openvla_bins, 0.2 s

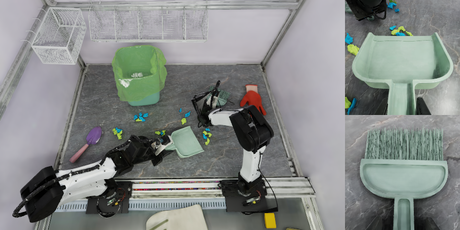R 215 -43 1068, 37 -30 88, 88 41 -24, 46. L -18 152 869, 76 -7 64, 43 79 -43, 26. Camera 935, 1 -48 -88

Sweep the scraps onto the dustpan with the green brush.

129 128 132 128 128 128 130 128 128 128 128 128 128 0
